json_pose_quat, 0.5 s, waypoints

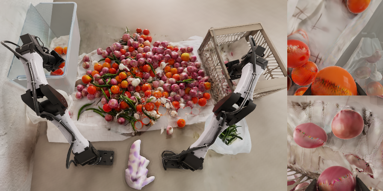R 506 -500 76, 36 -2 -93, -88 -33 -34, 48. L 493 476 104, 39 -4 -92, 67 -67 31, 46. Camera 53 -13 837, 34 0 -94, 4 -100 1
{"right": {"position": [0.506, -0.500, 0.076], "rotation": [0.100, -0.800, 0.571, -0.155], "gripper": 0.048}, "left": {"position": [0.493, 0.476, 0.104], "rotation": [0.098, 0.898, 0.392, 0.175], "gripper": 0.046}}

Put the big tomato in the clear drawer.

{"right": {"position": [0.505, -0.504, 0.048], "rotation": [0.100, -0.812, 0.559, -0.137], "gripper": 0.045}, "left": {"position": [0.497, 0.477, 0.061], "rotation": [0.115, 0.900, 0.394, 0.149], "gripper": 0.044}}
